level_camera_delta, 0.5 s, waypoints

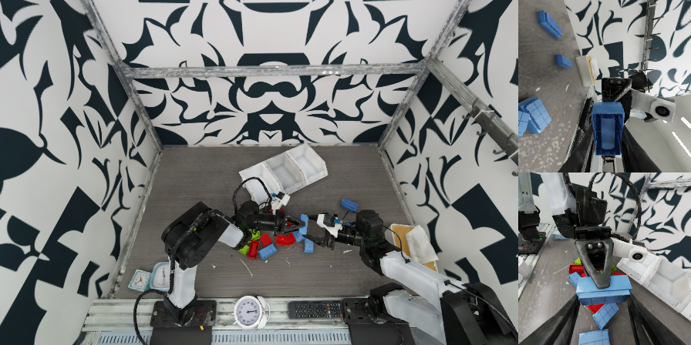R 160 725 327, -91 25 33, 30 -15 94, 60. L 134 728 333, 100 2 -10, 0 -99 -15, 31. Camera 884, 0 79 61, 100 1 0

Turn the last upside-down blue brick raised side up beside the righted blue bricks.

R492498493501494501493 L503497493501503499525
